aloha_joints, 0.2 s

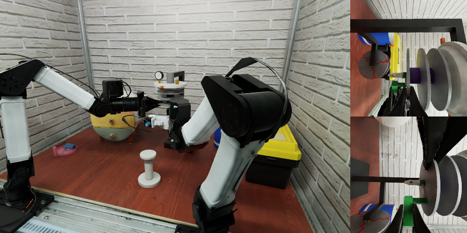R joints 38 71 23 48 20 -93, 335 -121 230, 95 30 0, -1 4 100, 12. L joints -35 96 55 40 28 -89, 362 -46 263, 45 -89 -1, 1 -1 100, 4. Camera -350 -300 462, 92 24 -32, 25 -97 0
[-0.607, 1.675, 0.968, 0.703, 0.489, -1.554, 0.04, 0.659, 1.240, 0.410, 0.841, 0.351, -1.620, 0.14]

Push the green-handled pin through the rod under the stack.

[-0.607, 1.675, 0.968, 0.703, 0.489, -1.554, 0.00, 0.654, 1.272, 0.429, 0.860, 0.345, -1.622, 0.00]
